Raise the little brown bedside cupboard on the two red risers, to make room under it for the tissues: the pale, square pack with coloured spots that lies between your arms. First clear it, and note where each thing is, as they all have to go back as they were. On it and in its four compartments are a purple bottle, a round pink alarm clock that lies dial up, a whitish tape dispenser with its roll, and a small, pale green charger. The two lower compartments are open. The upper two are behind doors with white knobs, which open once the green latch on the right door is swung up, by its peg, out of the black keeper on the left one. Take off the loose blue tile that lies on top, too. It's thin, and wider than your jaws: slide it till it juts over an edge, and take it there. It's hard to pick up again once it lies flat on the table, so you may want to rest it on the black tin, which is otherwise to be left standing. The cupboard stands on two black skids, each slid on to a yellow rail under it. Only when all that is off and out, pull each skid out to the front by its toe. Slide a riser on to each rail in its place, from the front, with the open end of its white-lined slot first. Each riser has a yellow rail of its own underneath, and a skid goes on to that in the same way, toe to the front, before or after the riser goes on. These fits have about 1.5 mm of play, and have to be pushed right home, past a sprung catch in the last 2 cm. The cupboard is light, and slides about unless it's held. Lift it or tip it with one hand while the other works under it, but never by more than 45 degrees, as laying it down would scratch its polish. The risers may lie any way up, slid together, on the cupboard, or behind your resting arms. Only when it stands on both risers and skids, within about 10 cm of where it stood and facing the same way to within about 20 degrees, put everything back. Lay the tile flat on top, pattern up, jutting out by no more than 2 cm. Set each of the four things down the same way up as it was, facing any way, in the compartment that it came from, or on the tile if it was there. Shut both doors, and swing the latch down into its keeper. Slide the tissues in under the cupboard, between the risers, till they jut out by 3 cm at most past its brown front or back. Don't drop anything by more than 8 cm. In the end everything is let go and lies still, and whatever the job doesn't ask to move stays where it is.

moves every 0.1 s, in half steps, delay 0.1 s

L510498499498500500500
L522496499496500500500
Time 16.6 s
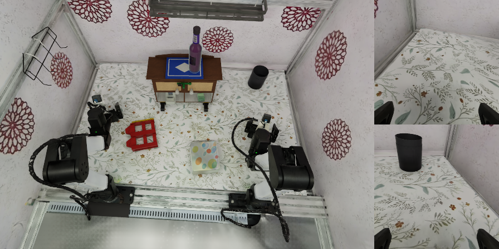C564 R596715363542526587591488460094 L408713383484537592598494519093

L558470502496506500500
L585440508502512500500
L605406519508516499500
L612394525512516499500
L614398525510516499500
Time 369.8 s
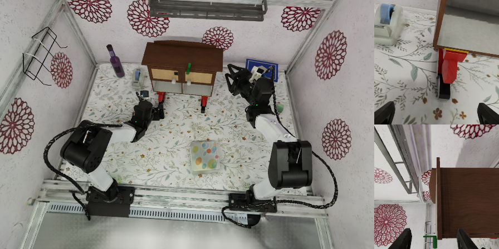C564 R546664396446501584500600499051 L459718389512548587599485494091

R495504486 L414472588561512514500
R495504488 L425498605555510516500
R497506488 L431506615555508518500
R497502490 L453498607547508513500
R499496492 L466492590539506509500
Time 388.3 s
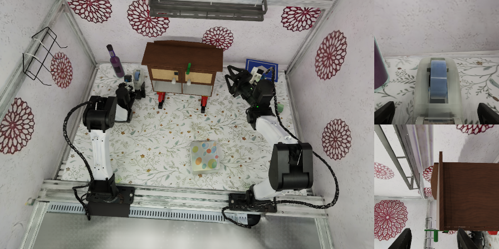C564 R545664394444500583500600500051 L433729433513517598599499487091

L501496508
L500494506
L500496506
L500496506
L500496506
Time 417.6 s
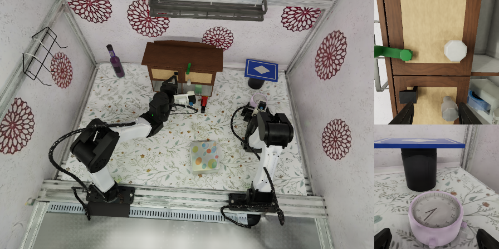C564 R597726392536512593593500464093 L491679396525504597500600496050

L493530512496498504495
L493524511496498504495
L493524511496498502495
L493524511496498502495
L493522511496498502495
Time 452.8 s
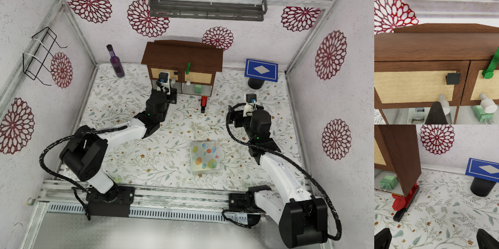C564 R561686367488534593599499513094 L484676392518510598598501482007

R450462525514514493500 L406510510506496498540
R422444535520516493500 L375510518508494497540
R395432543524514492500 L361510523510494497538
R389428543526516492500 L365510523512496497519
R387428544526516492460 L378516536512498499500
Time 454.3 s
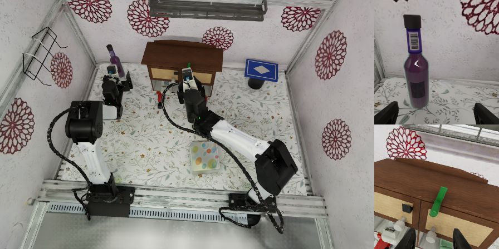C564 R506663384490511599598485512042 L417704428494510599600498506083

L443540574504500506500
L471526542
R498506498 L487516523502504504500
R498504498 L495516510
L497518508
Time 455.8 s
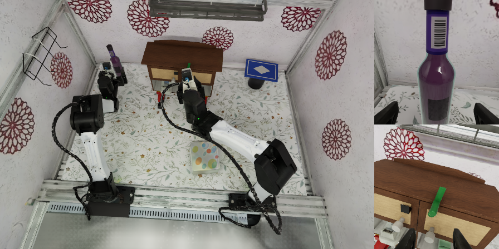C564 R506663384492510599598484509042 L408710440493507600600500507083

hold
R500504506
R499504510
R498504524500498498500
R496502536
R493494547502498498500
R498486554
R499482548504498500500
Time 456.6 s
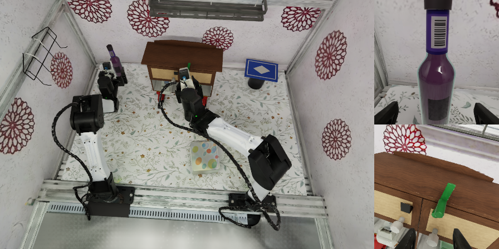C564 R504667388492513599598482510042 L408710440493507600600500507083

R498484538
R499484522
R501484514
R503482510502500502474
R503482508502500502474
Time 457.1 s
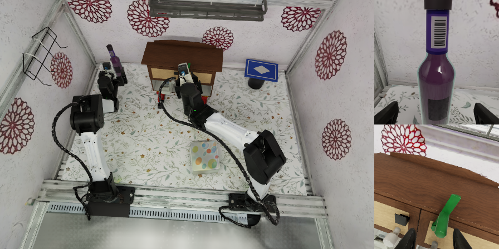C564 R503667394491513599597480511035 L408710440493507600600500507083

R505482508502500502487
R505488508
R505490508
R502494504
R496500502503498478500
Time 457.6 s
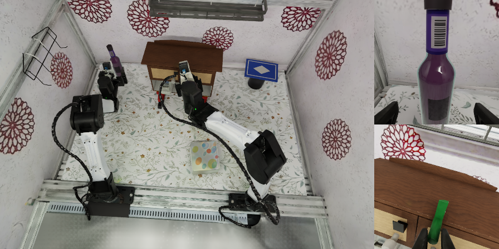C564 R504664395491511599598482511016 L408710440493507600600500507083

R490504503503498456500
R482506505506496433500
R474506504507494419500
R474512504508494413500
R468516500508492413500
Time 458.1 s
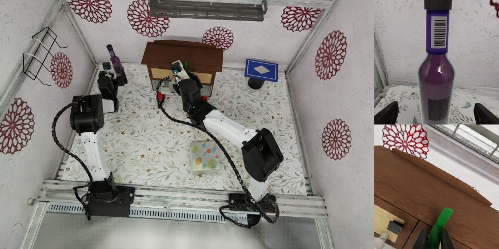C564 R502664397492510599588453512016 L408710440493507600600500507083

R468522498508492413500
R470526498508492413500
R476530498508492415500
R480532497509494417500
R486528497508496433500
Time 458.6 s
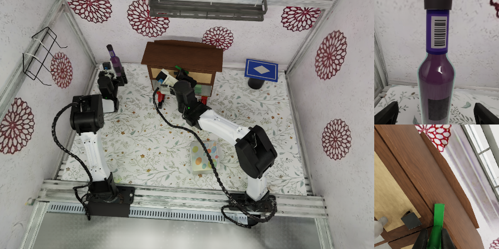C564 R498668398491510599552415513016 L408710440493507600600500507083

R490530495505496450500
R492522495502498470500
R493518492501498482500
R493518492499500490500
R495516492
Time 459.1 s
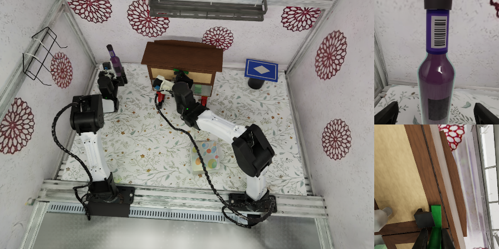C564 R496670398491510599528405512016 L408710440493507600600500507083

R495516492
R495516492
R495516492
R496514494
R498512496
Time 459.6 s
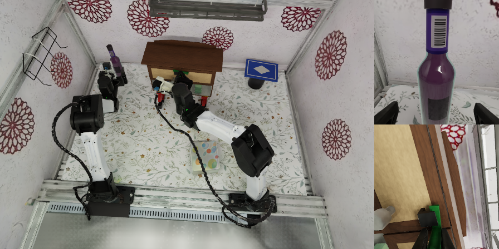C564 R496670398492510599527404512016 L408710440493507600600500507083

R500506498
R500504500
R500504500
R500504500
R500504500
R500504500
R500504500
R500504500
R500504500
R500504500
R500504500
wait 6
R500500500
hold
R500498500
R500498500500500500535
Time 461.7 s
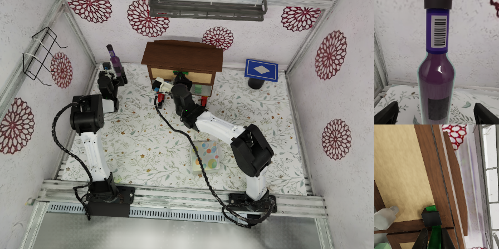C564 R496671397492510599527404512016 L408710440493507600600500507083

R500498500500500500535
R500492500502500502518
R500482500504500506500
R500478500506500506500
R500480500506500506500
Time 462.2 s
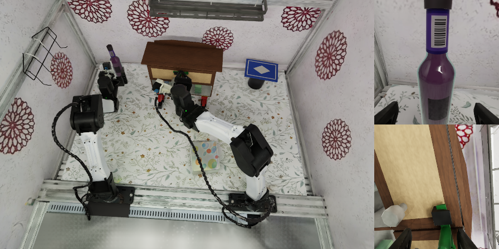C564 R496674397492513599525404514050 L408710440493507600600500507083

R500476500506500506500
R500474500504500504500
R500474500
R502472500
R500472500
R500472500
R502470494
R501470490504500504500
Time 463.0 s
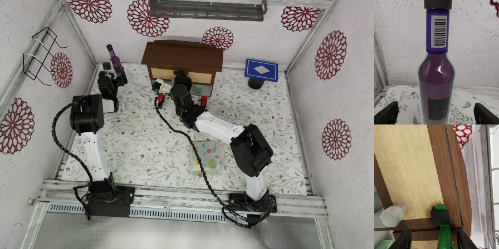C564 R496673397492512599525404514050 L408710440493507600600500507083

R502468476504500504500
R507468461504500504500
R513466447504500504500
R516458441506502506500
R517452451507504508500
R516456463507504508500
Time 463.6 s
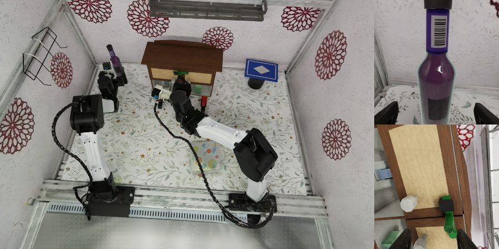C564 R495674389490514599524404516050 L408710440493507600600500507083

R517462479506504506500
R517472489504504504500
R514474493504504504500
R512472493504504506500
R512472493504504506500
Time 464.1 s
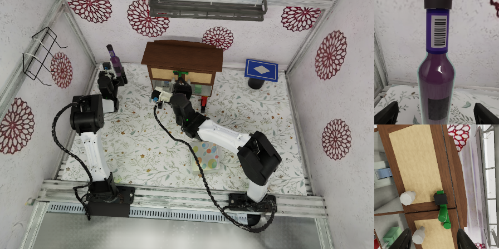C564 R495672386490513599525404515050 L408710440493507600600500507083

R512472493504502504500
R510474495504502504500
R508480495
R504492500
hold
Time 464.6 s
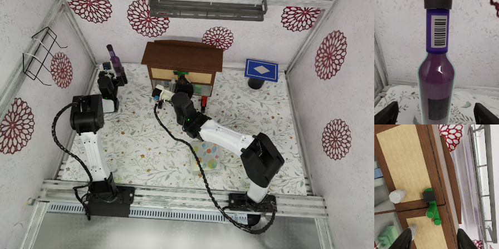C564 R497668386491510599527405512050 L408710440493507600600500507083

R498504502
R498504502
R500504502
R500504502
R498504502
R498504502
R500504502
R498504500
hold
hold
R498504500
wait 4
R514502503504498500522
R528502504506498500522
R573516505510498495512
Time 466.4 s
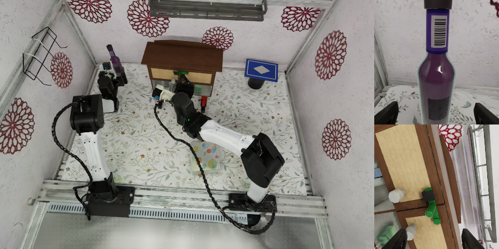C564 R497668385491510599527405512060 L408710440493507600600500507083

R611514509514498495500
R645506511518500495500
R651494512522498497500
R643492509524496496500
R639500507522494493500
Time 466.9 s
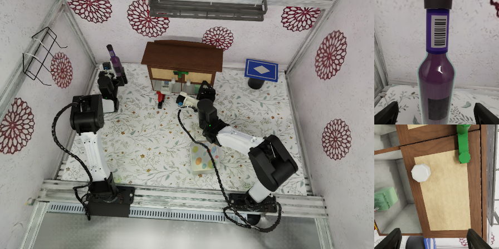C564 R524682387497511599519402511072 L408710440493507600600500507083

R635504511521492491500
R633506515521492489500
R630504530521492489500
R627512540521492487500
R626530552515492485500
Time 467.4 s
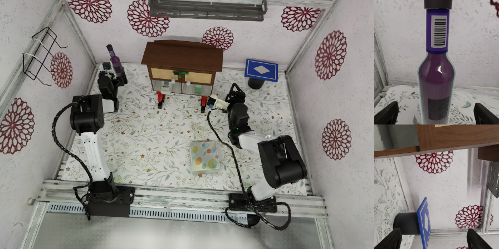C564 R558689392503505600513401505072 L408710440493507600600500507083

R626540554511492483500
R626536558511492483500
R625520566515492485500
R629518568515494485500
R631524566513496485500
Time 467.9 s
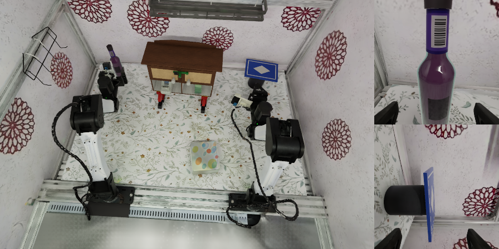C564 R586702402508505600506400505072 L408710440493507600600500507083

R612522553511498485500
R593520540507500489500
R548506523505496492500
R515494513506494494500
R496492506504492496500
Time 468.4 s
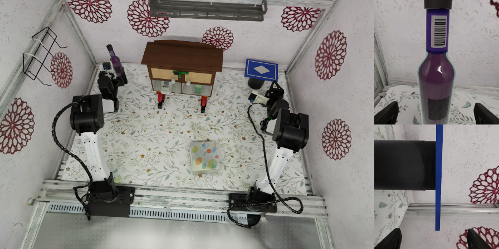C564 R611709411514501599501400501072 L408710440493507600600500507083

R494494504504494498500
R496494504504496498500
R498494504
R500496504
hold
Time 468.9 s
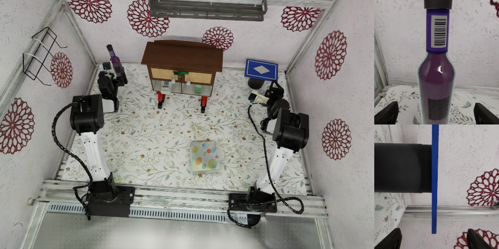C564 R611708412511499599500400499072 L408710440493507600600500507083

hold
hold
hold
hold
R500500506
R503500514
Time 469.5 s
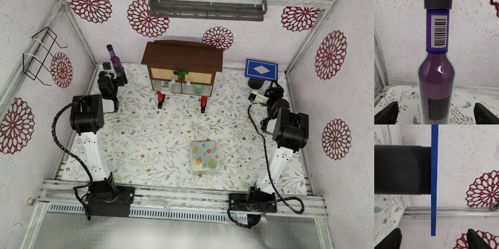C564 R610707412510498599499400498072 L408710440493507600600500507083

R504504526498500500500
R506512534494502502500
R504512538494502502500
R501512540494500502500
R496514534494500502500
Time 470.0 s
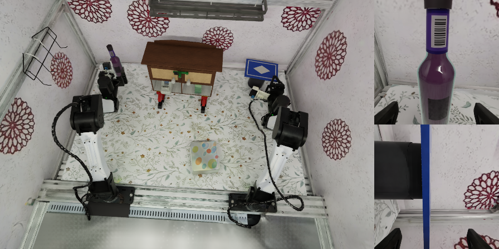C564 R612705418510496599498400496072 L408710440493507600600500507083

R496516528492500503500
R495518514492500503500
R497518508492502503500
R496518502492502503500
R496516502494502502500
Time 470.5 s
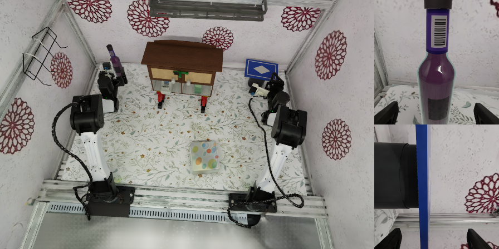C564 R612705422509496599498400496072 L408710440493507600600500507083

R496514502494502502500
R496514502494502502500
R496512502
R498508502
R500506500
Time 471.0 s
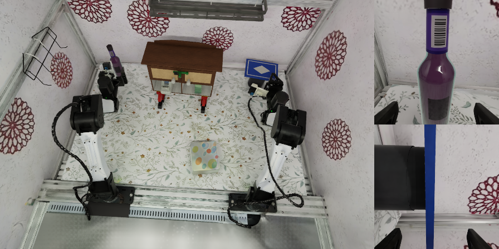C564 R612707422510498599499400498072 L408710440493507600600500507083

hold
hold
hold
R500500500500500500460
R500500500500500500460
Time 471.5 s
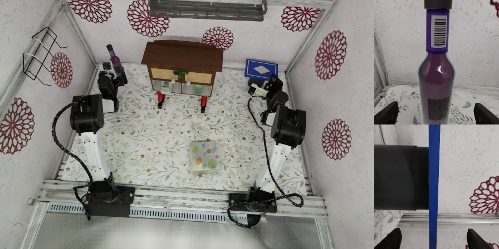C564 R612707422510499599499400499063 L408710440493507600600500507083

R500500500500500500460
R500500500500500500468
R500500500500500500477
R500498500500500500495
R500498500500500500495
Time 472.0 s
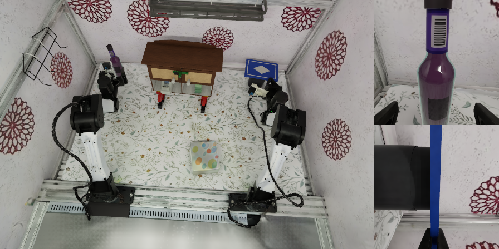C564 R612708422510499599499400499007 L408710440493507600600500507083

R500498500500500500495
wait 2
R500496500
R500492500498500500495
R500474500
R500456500
R500442498
R500430498502500498495
R500434498506500498495
R500438498510500497495
R500440498512498495495
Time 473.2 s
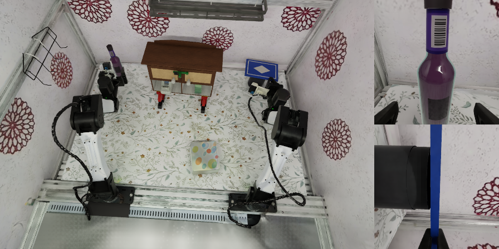C564 R612707422511505599501400505007 L408710440493507600600500507083

R500440500514498495495
R500440500514500495495
R500440500514500495495
R500442500512498495495
R500444500514498497495
R500454500512500497495
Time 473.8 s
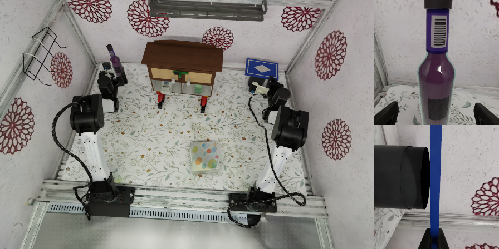C564 R612704422511504599500400504007 L408710440493507600600500507083

R502472500510500497495
R502486500506500500495
R502492500
R502496500
hold
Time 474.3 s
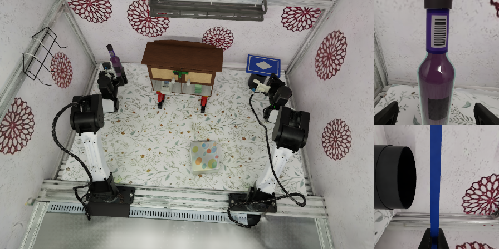C564 R611700422511500599499400500007 L408710440493507600600500507083

hold
hold
hold
hold
hold
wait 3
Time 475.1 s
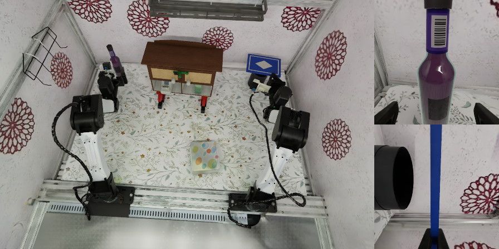C564 R611699422510499599499400499007 L408710440493507600600500507083

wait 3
R494496494496500500495
R485488489494502500495
R464454470492502503495
R443424454490502503495
R424396441490500503495
R416386437490500503495
R422398435486500503495
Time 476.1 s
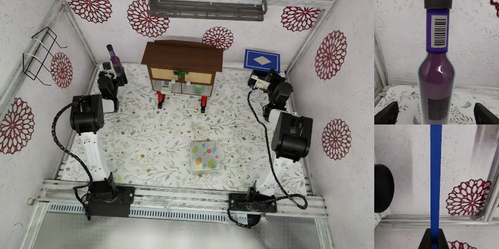C564 R602682416509498600499400499007 L408710440493507600600500507083

R428422435480502503495
R432440438476504504495
R432448440474506504495
R432440442478508503495
R432422446484508501495
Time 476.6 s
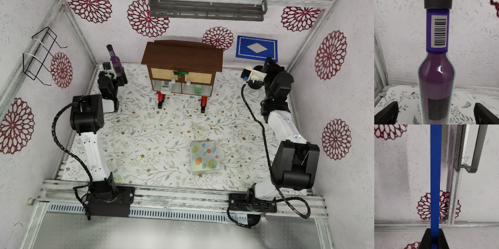C564 R585654404505497600499400497007 L408710440493507599600500507083

R423424453492510501495
R415438457498510502495
R394488471496510502495
R383528482494510502495
R373554490492510503495
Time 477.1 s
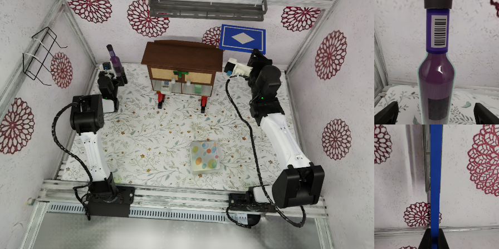C564 R563636395503494600500400494007 L408710440493507599600500507083

R371566494492512501495
R370580501490512501495
R368588503490512499495
R366582501492510499495
R364566499496508500495
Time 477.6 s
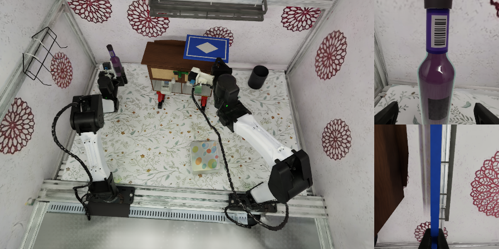C564 R530646392500498600500400498007 L408710440493507599600500507083

R384542500498506502495
R406528498500504502495
R454514501502506502495
R486508505502508502495
R504510506500508500495
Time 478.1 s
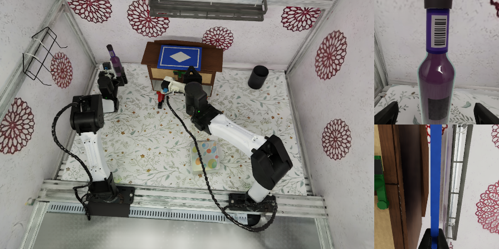C564 R507654390496500600499400500007 L408710440493507599600500507083

R504510506500508500495
R502512506
R502512506
R498514506
R498512504
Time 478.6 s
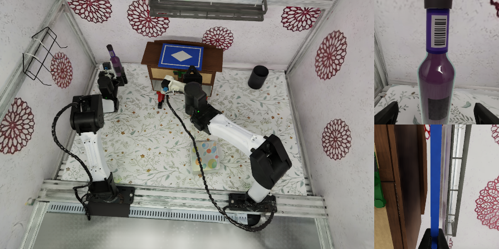C564 R508654391500499600500400499007 L408710440493507599600500507083

R498506502
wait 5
R498504502
R498508506
R499514514
R501522522502500502495
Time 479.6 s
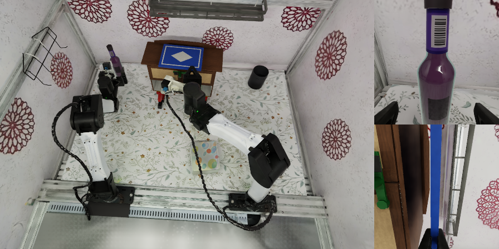C564 R508655392501499600500400499007 L408710440493507599600500507083

R504532528
R504536528500500500495
R507534522
R507530514
R505524508
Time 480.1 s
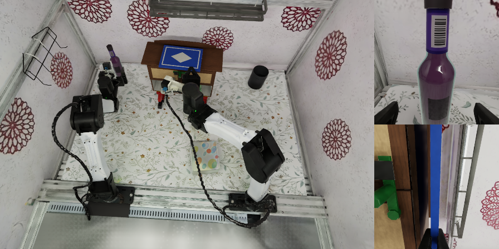C564 R508660395502499600500400499007 L408710440493507599600500507083

R506524504
R506528504
R506530504
R506532504494500496539
R506532504494500496539
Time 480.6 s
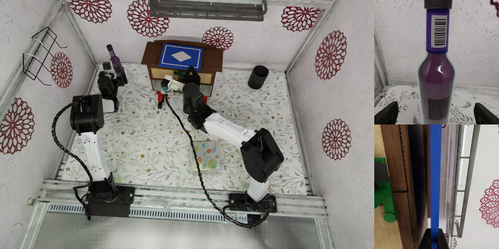C564 R508659395502496600502400496013 L408710440493507599600500507083

R506534506494500494526
R504538506491498493500
R504536506491500491500
R504532504491500493500
R500528496493500492500
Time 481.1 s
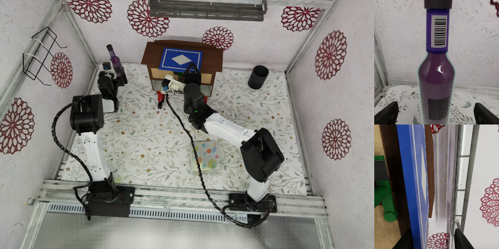C564 R508659396502496600503400496045 L408710440493507599600500507083

R499524490493500492500
R498518476496500494500
R498506462
R499496456
R497476454
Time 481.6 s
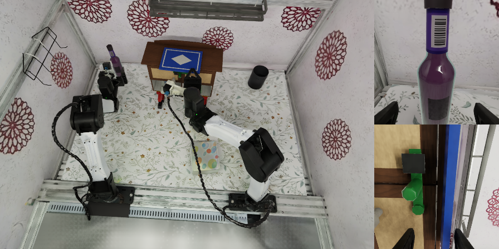C564 R509667394502501600499400501045 L408710440493507599600500507083

R500462464504504504460
R500468476502510502460
R487474485502516502478
R473476490500522500500
R454476495500522502500
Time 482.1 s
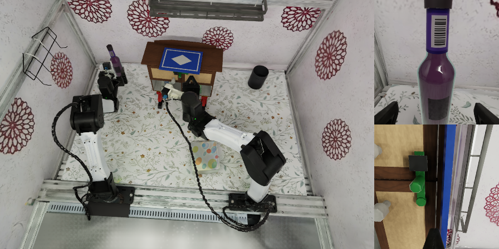C564 R507665390505500600500400500000 L408710440493507599600500507083

R446490500498522498500
R454498499498518498500
R462498498498514498500
R480494495498510498500
R492490495498506498500
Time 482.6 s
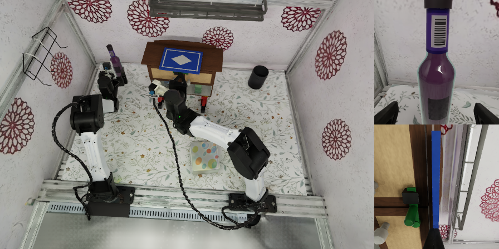C564 R497664390513499599501400498000 L408710440493507599600500507083

R498490494
R498492494
R496490494
R496490494
R496490494
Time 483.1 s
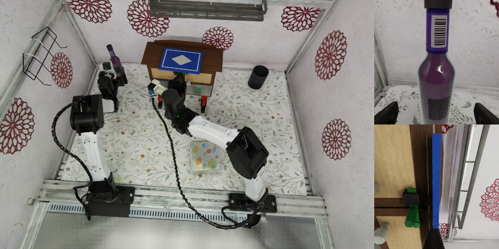C564 R497663391515499599500400499000 L408710440493507599600500507083

R496494496
R498498498
hold
hold
hold
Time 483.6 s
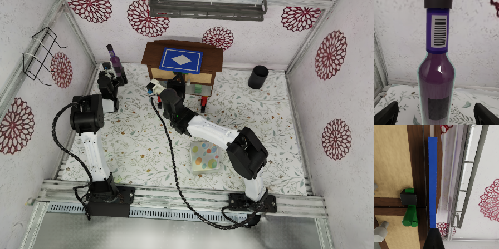C564 R496663390515500599500400500000 L408710440493507599600500507083

R504498502
R506498506
R511500511502498502500
R517502519
R514502523
R514502529
R510502529
R504502530
R502502532
R502504534
